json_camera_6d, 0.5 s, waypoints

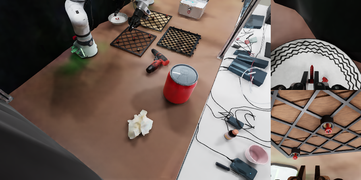R -44 -527 1256, -49 84 23, 75 54 -37, 17. L -204 -773 1480, -45 54 71, -8 -82 57, 11. Camera 859, 0 -56 -83
{"right": {"position": [-0.044, -0.527, 1.256], "rotation": [0.441, 0.009, 0.897, 0.752, 0.542, -0.375], "gripper": 0.017}, "left": {"position": [-0.204, -0.773, 1.480], "rotation": [-0.888, -0.200, -0.414, -0.079, -0.820, 0.567], "gripper": 0.011}}

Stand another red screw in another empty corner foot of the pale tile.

{"right": {"position": [-0.154, -0.565, 1.271], "rotation": [0.701, 0.080, 0.709, 0.419, 0.758, -0.500], "gripper": 0.018}, "left": {"position": [-0.114, -0.798, 1.461], "rotation": [-0.990, 0.053, -0.127, -0.115, -0.822, 0.557], "gripper": 0.000}}
